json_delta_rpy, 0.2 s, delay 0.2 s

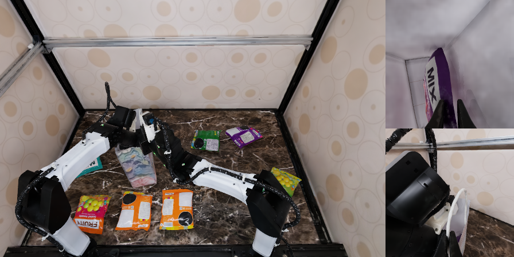R 360 111 307, 79 61 -8, 61 -79 -3, 4. L 403 152 169, 49 -21 -85, 5 -96 27, 15. Camera -129 -57 884, 64 -1 -77, -1 -100 0

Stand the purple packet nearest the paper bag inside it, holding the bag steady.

{"right": {"grip": 0.01}, "left": {"position": {"x": 0.4, "y": -0.1, "z": 0.1}, "grip": 0.09}}
